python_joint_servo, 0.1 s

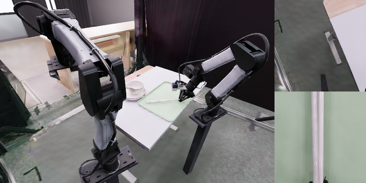R joints -3 69 24 -34 -24 -63, 186 -250 41, 20 40 -90, 89 -46 -1, 9. L joints 12 77 99 -84 8 12, 278 346 337, 47 -3 -88, -3 -100 1, 92. Camera -321 368 614, 72 -41 -56, -49 -87 0
right.servo_j([-0.046, 1.199, 0.418, -0.598, -0.414, -1.091])
right.gripper.move(0.009)
left.servo_j([0.202, 1.352, 1.721, -1.470, 0.131, 0.206])
left.gripper.move(0.092)

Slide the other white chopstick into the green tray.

right.servo_j([-0.046, 1.199, 0.418, -0.598, -0.415, -1.091])
right.gripper.move(0.028)
